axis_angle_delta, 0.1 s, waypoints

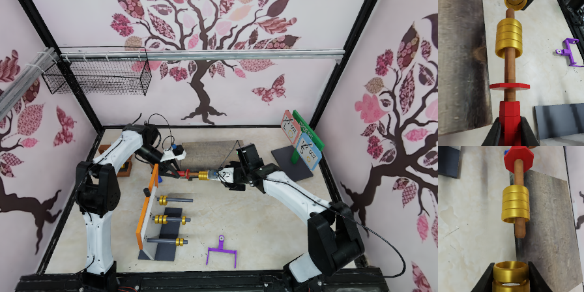R 339 -85 147, 40 55 -73, 89 -5 45, 36. L 371 101 133, -23 -70 -68, -97 13 20, 20. Camera -124 -51 889, 64 -2 -77, -2 -100 0

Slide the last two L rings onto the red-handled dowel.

right position: 1.2 1.6 0.2; rotation: -0.04 -0.91 -0.41 1.0; gripper: 3.0
left position: 0.0 0.0 -0.1; rotation: -0.85 0.43 0.31 0.5; gripper: 0.0
